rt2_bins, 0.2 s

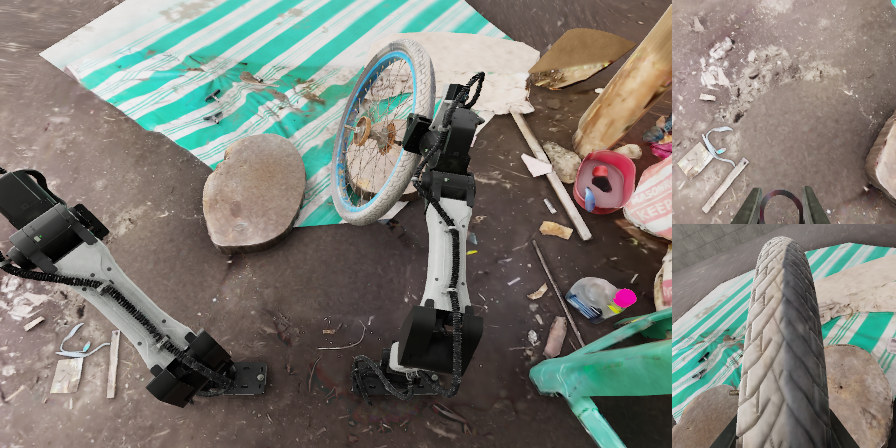R 454 -234 389, 95 11 -29, 0 -94 -35, 42. L 184 416 357, 41 48 -78, 76 -65 0, 24. Camera -146 -44 981, 50 -2 -86, 0 -100 2

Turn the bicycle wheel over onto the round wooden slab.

0 132 111 121 139 129 133 255 141 113 127 124 122 118 218
